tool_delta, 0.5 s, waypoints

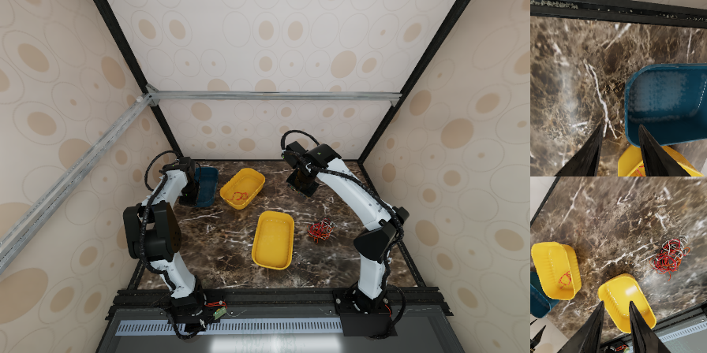R 138 561 398, 0 97 26, 77 16 -62, 33. L -330 687 428, -20 97 13, -2 -13 99, 46. Camera 793, 1 76 65, 100 -1 0

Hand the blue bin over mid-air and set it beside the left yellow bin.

R500500500500500500501 L500502481496500499500
